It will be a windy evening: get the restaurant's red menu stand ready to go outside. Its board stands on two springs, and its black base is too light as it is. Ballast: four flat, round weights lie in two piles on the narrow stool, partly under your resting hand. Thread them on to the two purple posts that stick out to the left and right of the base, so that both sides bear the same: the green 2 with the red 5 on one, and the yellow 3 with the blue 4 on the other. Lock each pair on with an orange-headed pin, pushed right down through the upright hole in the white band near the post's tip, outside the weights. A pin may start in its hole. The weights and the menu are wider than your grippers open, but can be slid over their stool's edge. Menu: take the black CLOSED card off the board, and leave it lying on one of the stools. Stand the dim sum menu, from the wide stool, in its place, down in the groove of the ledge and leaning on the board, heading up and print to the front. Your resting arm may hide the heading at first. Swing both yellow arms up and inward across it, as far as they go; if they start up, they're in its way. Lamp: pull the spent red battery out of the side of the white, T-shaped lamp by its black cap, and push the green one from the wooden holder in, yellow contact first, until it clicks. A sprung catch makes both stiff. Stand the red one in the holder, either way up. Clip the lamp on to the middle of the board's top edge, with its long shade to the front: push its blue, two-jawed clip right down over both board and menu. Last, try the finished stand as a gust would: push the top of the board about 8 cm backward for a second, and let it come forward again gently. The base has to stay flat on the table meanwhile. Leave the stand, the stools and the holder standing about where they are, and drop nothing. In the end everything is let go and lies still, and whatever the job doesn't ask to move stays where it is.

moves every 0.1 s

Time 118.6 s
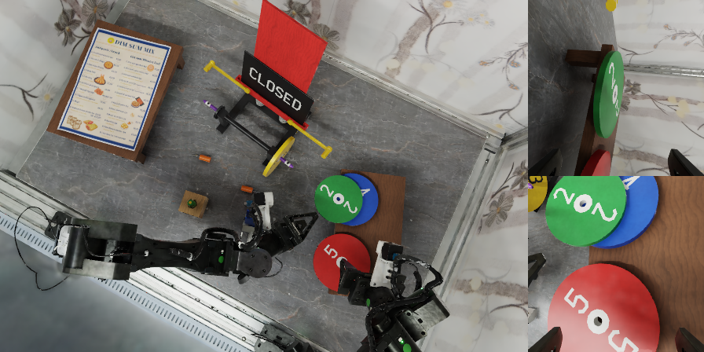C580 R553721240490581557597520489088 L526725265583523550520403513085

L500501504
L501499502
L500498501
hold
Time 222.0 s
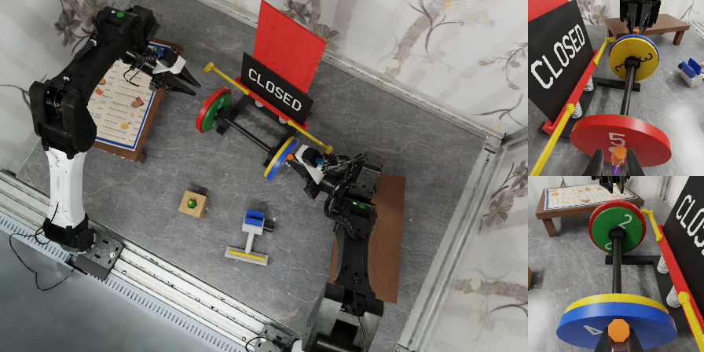C580 R514724303425536556559498581013 L459719343583534456454497411019

R501506498
R500506497
R500506497
R500506497
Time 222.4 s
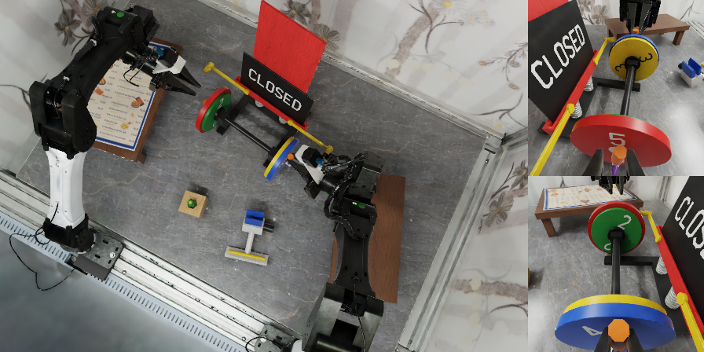C580 R514724303425536556559497581013 L459719343583534456454497411019

R500506497
R500505497
R500504498
R500502499
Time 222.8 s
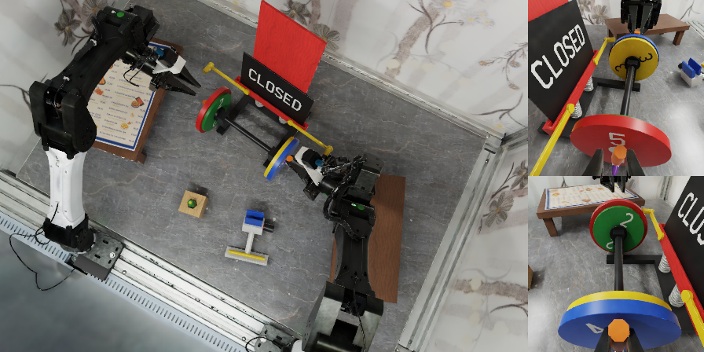C580 R514725302425536556559498581013 L459719343583534456454497411019

hold
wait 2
R502502500
R502503500
R502503500
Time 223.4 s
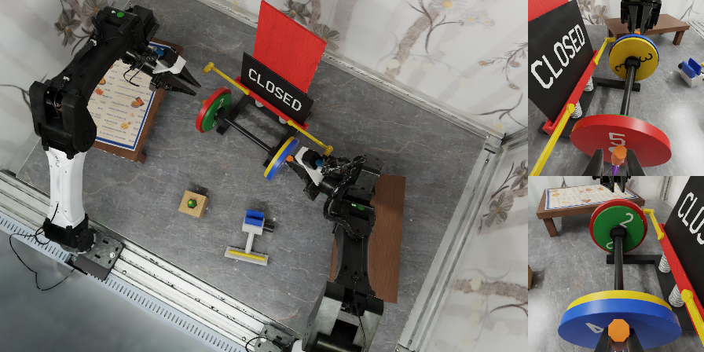C580 R514725302425535556559498581013 L459719343583534456454497411019

R502502500
R502502500
hold
hold
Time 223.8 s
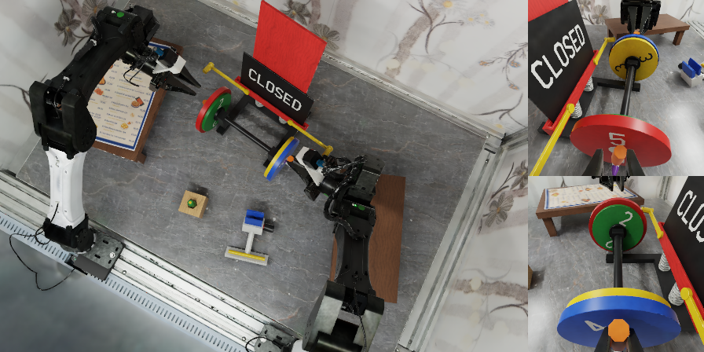C580 R514726302425535556559499580013 L459719343583534456454497411019

hold
hold
hold
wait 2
R500501500
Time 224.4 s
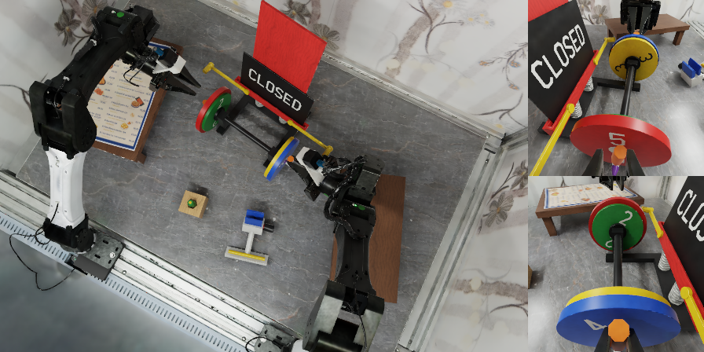C580 R514726302425536556559498580013 L459719343583534456454497411019

R500503500
R500505500499500501490
R499506500
R500504500
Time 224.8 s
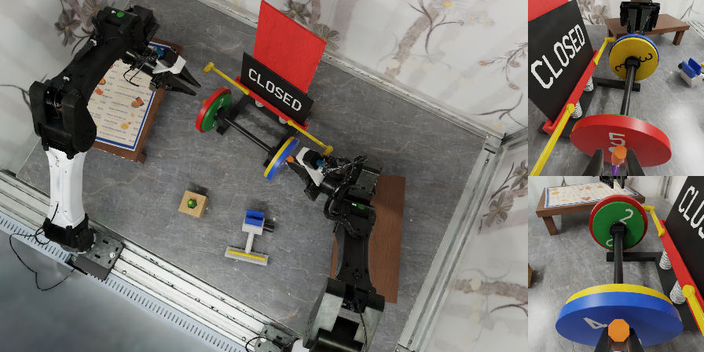C580 R514727302425535555559499581013 L459719343583534456454497411019

R500502500
hold
hold
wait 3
R500504500
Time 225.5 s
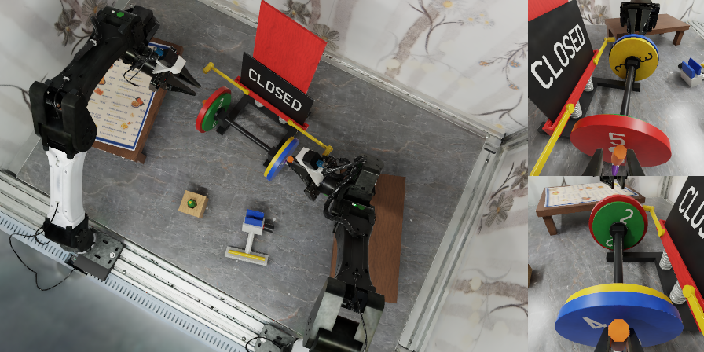C580 R514727302425535556559499581013 L459719343583534456454497411019

R500507500
R500508500
R500509500
R500509500
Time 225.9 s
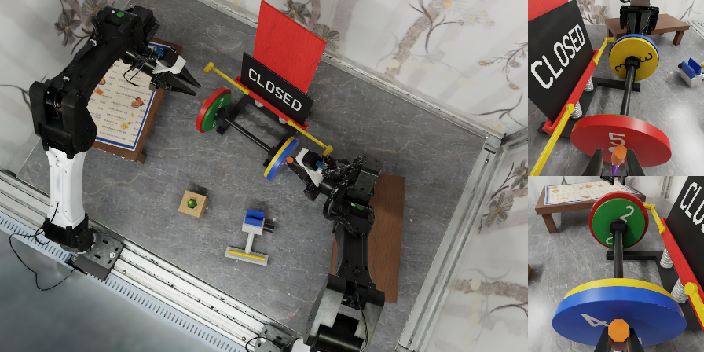C580 R514729302424535556559498581013 L459719343583534456454497411019

R500508500
R500509500
R500509500
R500509500
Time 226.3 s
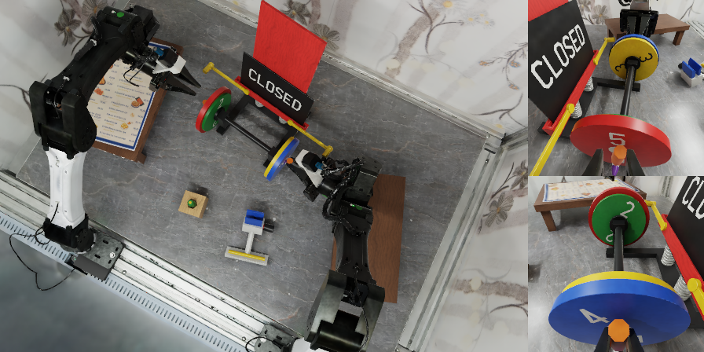C580 R514731302424535556559498581013 L459719343583534456454497411019

R501506500
R501504500
R500503500
R500502500
R501502499
R501502499
R500502500
R500502500
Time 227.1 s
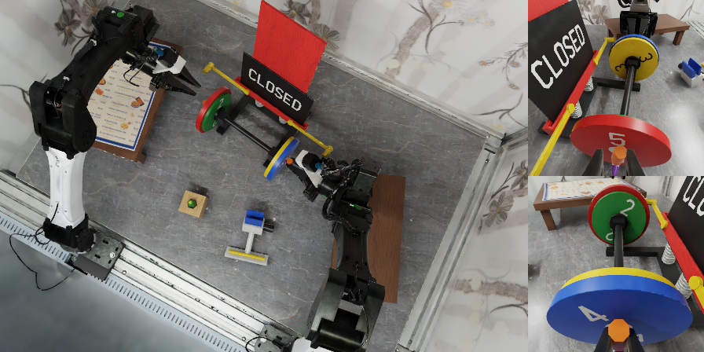C580 R514732302424534555559499581013 L459719343583534456454497411019

R500502500
R500502499
R500502499
R500502500
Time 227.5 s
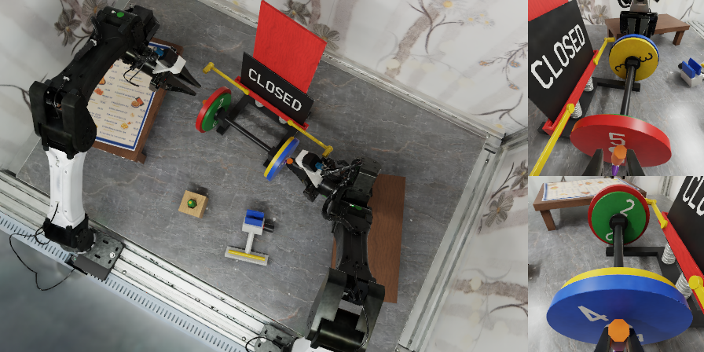C580 R514732302424534556559499581013 L459719343583534456454497411019

hold
hold
hold
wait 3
R499502497497500500514
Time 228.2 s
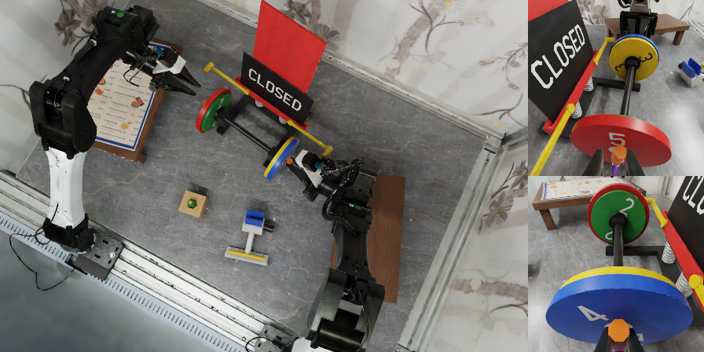C580 R514732302425535556559499581013 L459719343583534456454497411019

R499504495496499501506
R500494492496499502506
R502479492499498502500
R510454498504499503500
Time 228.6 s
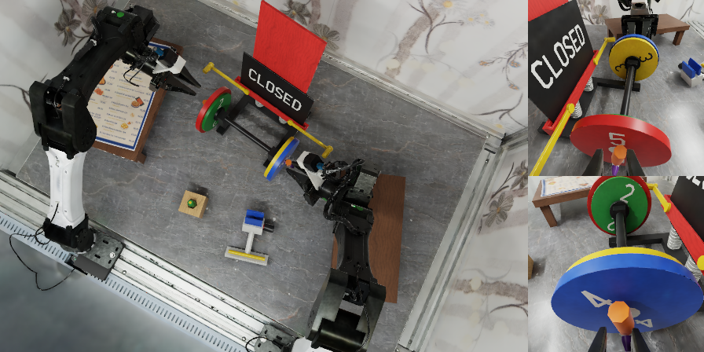C580 R515735299425539553561509579020 L459719343583534456454497411019

R517429505510500502500
R520424520514501508500
R519430529514501514500
R512448528511500517500
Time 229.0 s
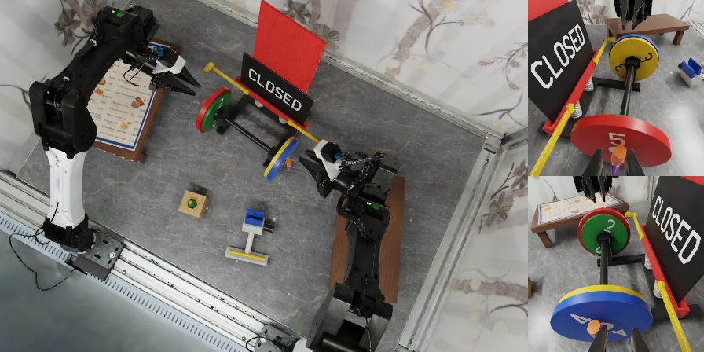C580 R522720305426531560565508576020 L459719343583534456454497411019

R512458531509498518507
R515461534508497519507
R514462530509497515500
R517461529511496512500
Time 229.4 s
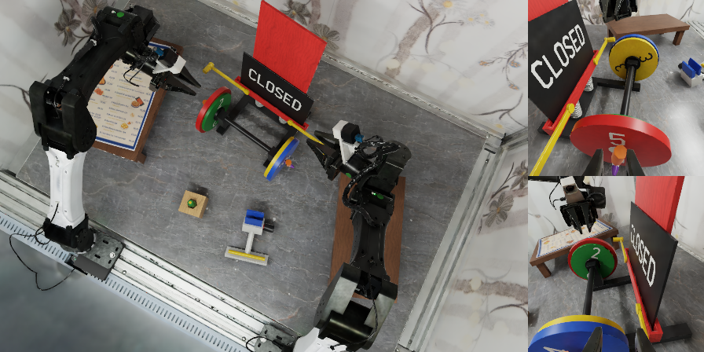C580 R527716314424518562565521573026 L459719343583534456454497411019

R517461529512495510500
R514466523512495507500
R509473521511495505505
R505477518510494503505
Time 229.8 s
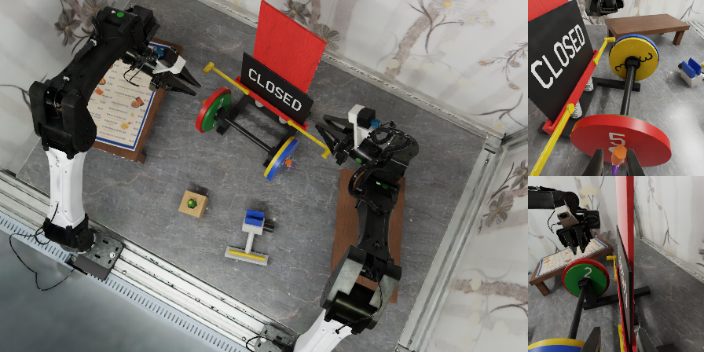C580 R531713323422508563562525574030 L459719343583534456454497411019

R504477521511495502500
R501480512510495500500
R495485505509495499500
R491488502509495497500
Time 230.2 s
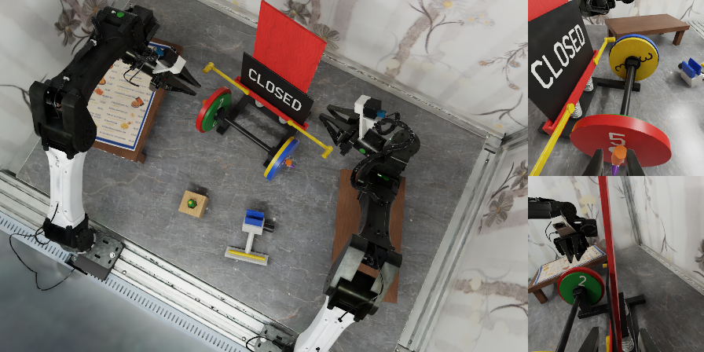C580 R533712327422504562561526575031 L459719343583534456454497411019

R489490502509496497500
R488492502508496497500
R487494503508496497500
R488496503508497497500
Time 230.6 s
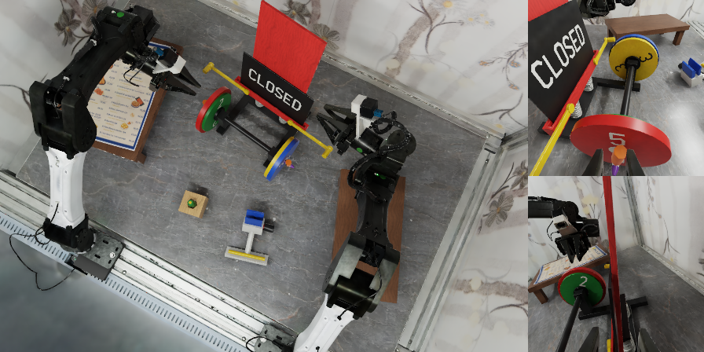C580 R531713328421503561560525576031 L459719343583534456454497411019

R489497503507497497500
R491496502507497497500
R493493501507498497500
R494492501507498497500
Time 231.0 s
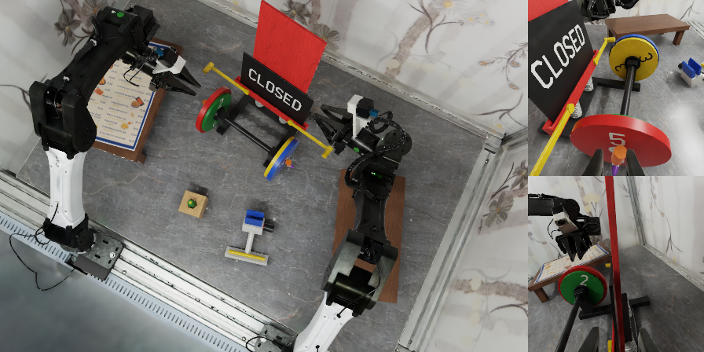C580 R530714328420503560559525577031 L459719343583534456454497411019

R495492501507498497500
R495492501507498497500
R495492501507498497500
R495492501506498497500
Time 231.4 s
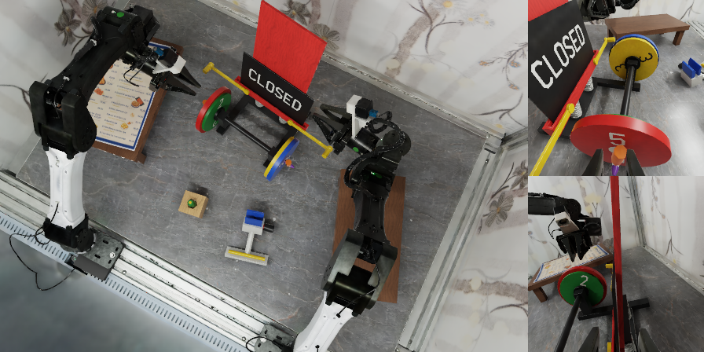C580 R529714328420502560559523577031 L459719343583534456454497411019

R497494501505498498500
R499495501503499498500
R500496501
R500498499
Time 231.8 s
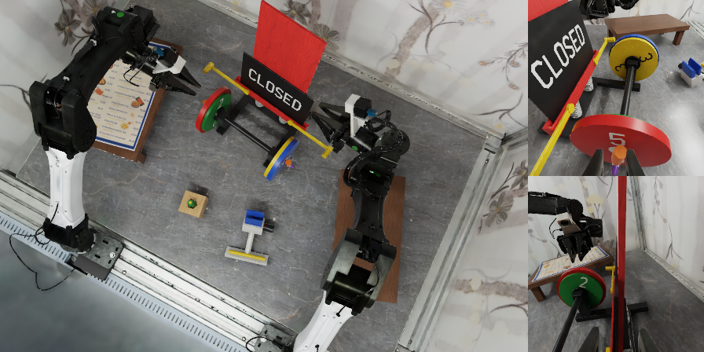C580 R529712329420502560559519578031 L459719343583534456454497411019

hold
hold
hold
R500498499
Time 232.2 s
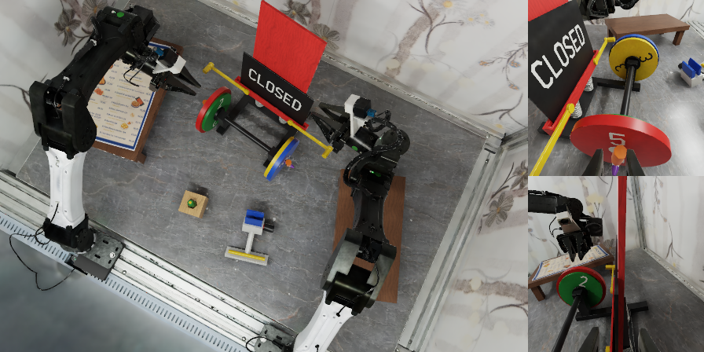C580 R529713329420502560559519578031 L459719343583534456454497411019

R500497499
R500497500
R500496500
R500496500
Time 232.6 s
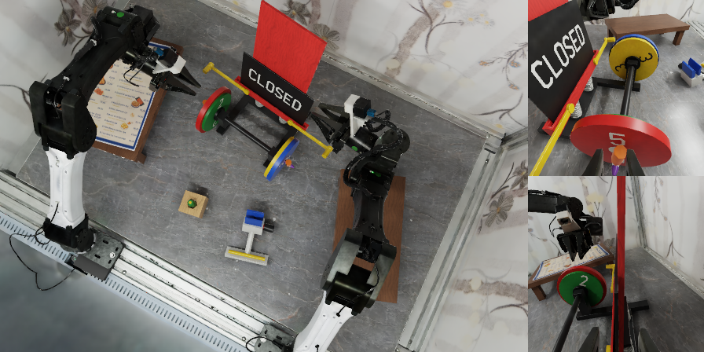C580 R529713329420502560559520578031 L459719343583534456454497411019

R500496500
R496495503
R492494506
R490494508502500500500
R491497506
R493500506501501500495
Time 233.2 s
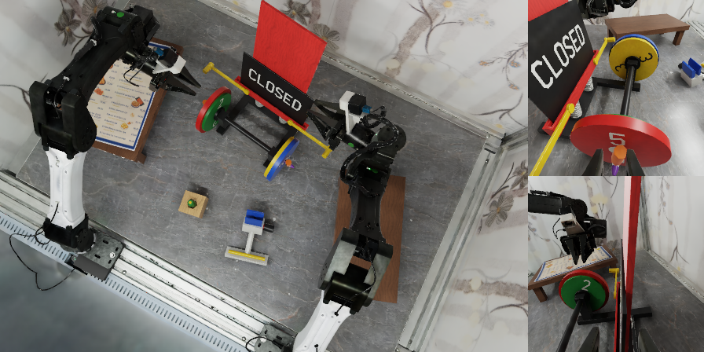C580 R525711330418502558557518580030 L459719343583534456454497411019

R495501507500502500495
R495501508
R494502509
R494503508
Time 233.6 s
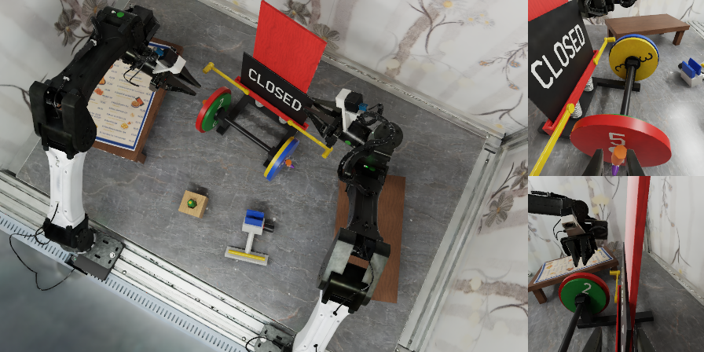C580 R524710331418502557557517581027 L459719343583534456454497411019

R497504507
R500505506
R502506505
R502506505
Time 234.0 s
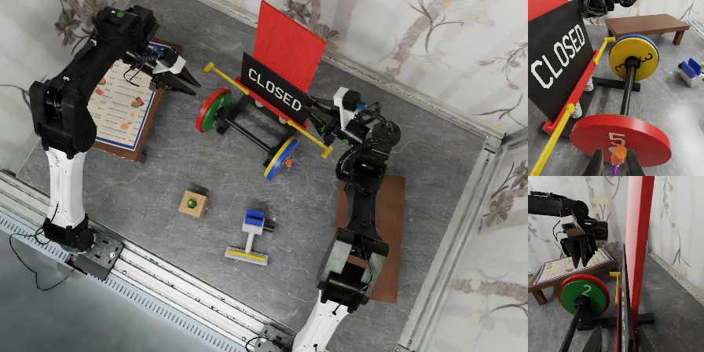C580 R523710332418502557557517581027 L459719343583534456454497411019

R501506504
R501506504
R501506504499502501473
R501506503500501501473
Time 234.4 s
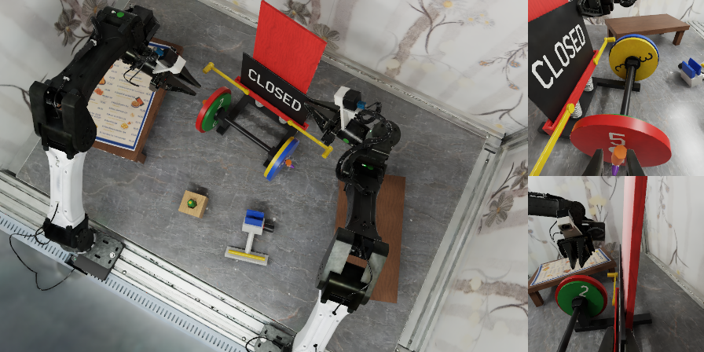C580 R523709332419502559558517580009 L459719343583534456454497411019

R500506502500500501491
R499505501
R499505500
R499505499
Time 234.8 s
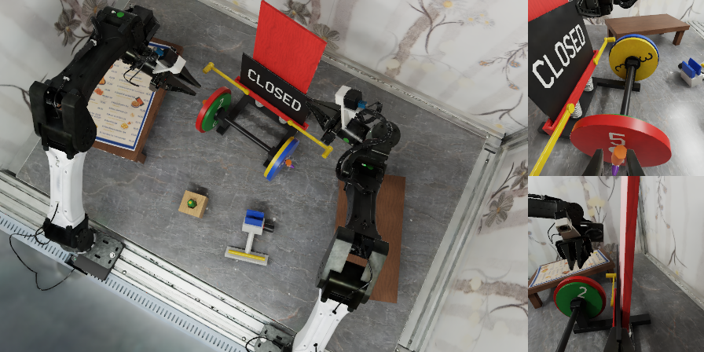C580 R523710333420501559559518579003 L459719343583534456454497411019

R498505499
R499505499
R499505499
R499505499
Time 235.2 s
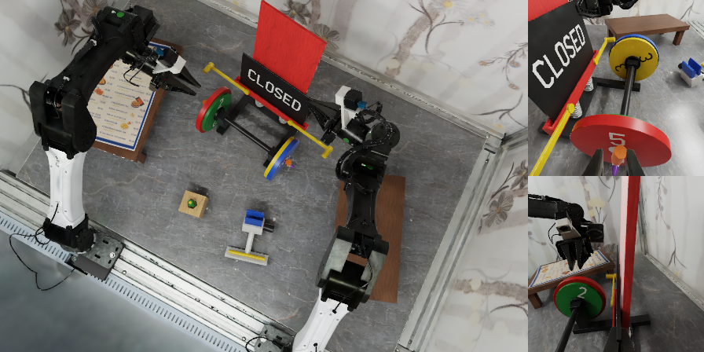C580 R523710333420500559559517579003 L459719343583534456454497411019

R499505500
R499505500
R499505500
R499505500
R502496501497500500497
R504488502496500501498
R504475502497501500497
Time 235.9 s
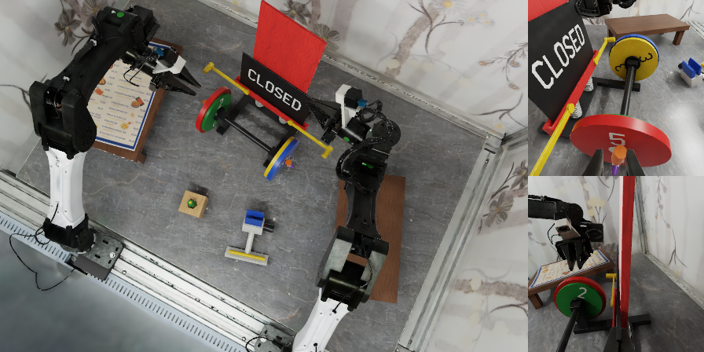C580 R523709333419501559558519579003 L459719343583534456454497411019

R504462501500502499497
R499444491503504497498
R493427480507506494498
R494429480508506495498
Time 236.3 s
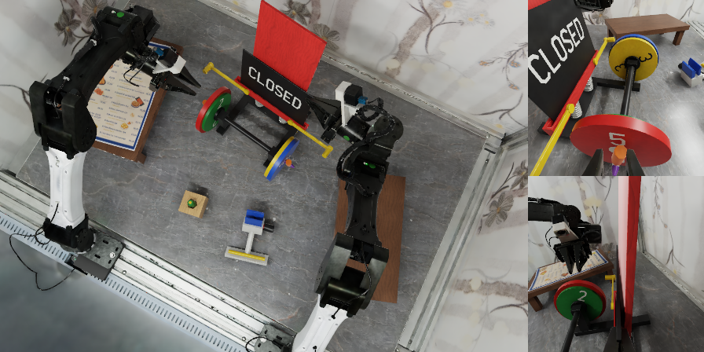C580 R523706333421504561560519577003 L459719343583534456454497411019

R492420471513507491498
R492424465516509489498
R494429459516513487498
R495425457519514486498
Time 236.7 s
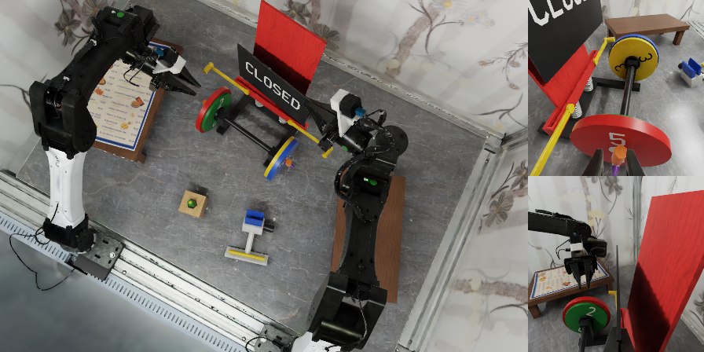C580 R520685323426503567567502574003 L459719343583534456454497411019

R497422458521516485498
R498426458521517485498
R500432458520518485498
R501437458519519486498
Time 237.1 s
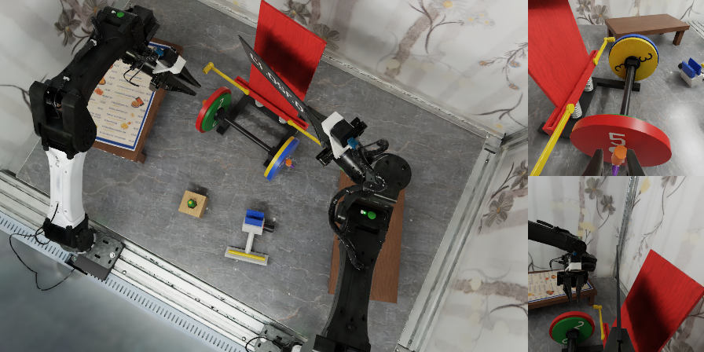C580 R518666311436499577575478562003 L459719343583534456454497411019

R503441459518520486498
R504444459518521487498
R507448459518522487498
R509452459518523488498
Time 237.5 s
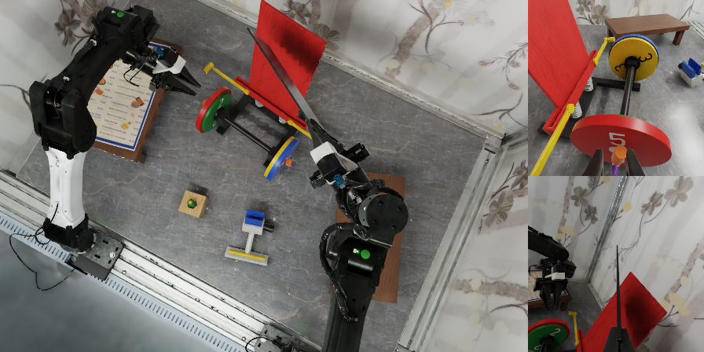C580 R518652301450493586580459543003 L459719343583534456454497411019

R512457460517524488498
R514461461516525488498
R517469464515526487498
R520476467513527487498
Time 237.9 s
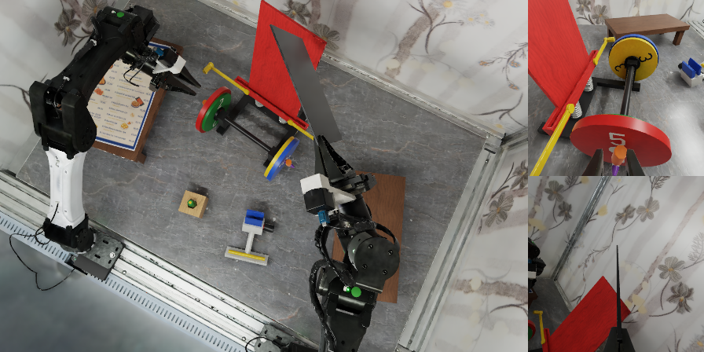C580 R521643292467486594581444520003 L459719343583534456454497411019

R523488473511528487498
R525496477509528487498
R527506483506528487498
R528510486504529487498
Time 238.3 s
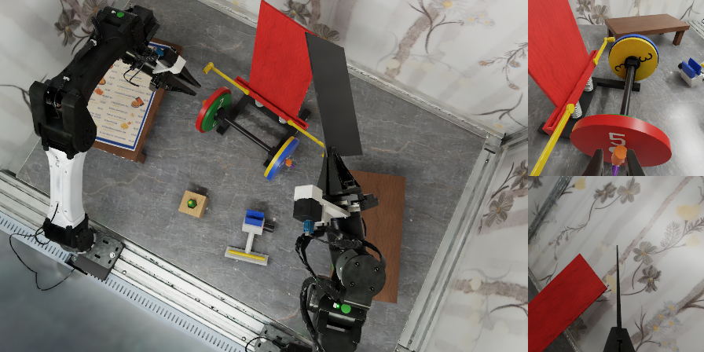C580 R526649289488488599575434501003 L459719343583534456454497411019

R528514488503528486498
R528515488502528486498
R522501486505521489498
R521499486504520489498
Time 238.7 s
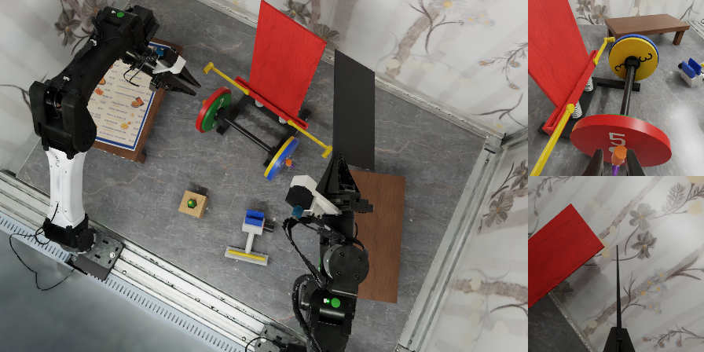C580 R532662290508497600566426492003 L459719343583534456454497411019

R520500486504520488498
R516497486505516490498
R517505487502517489498
R518508487501519488498
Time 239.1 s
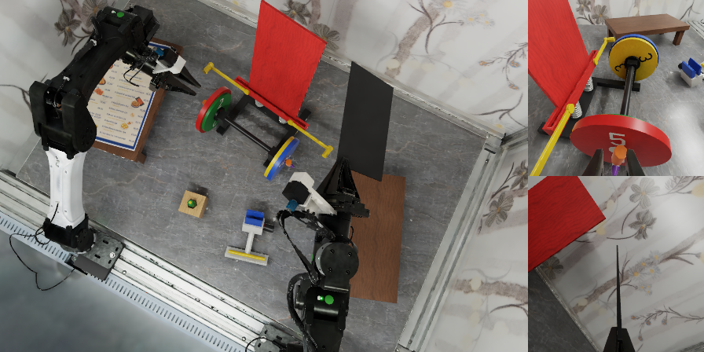C580 R535670289522501598557419488003 L459719343583534456454497411019

R515501488503516490498
R515507487501517490498
R517508486500519489498
R517513484499521487498
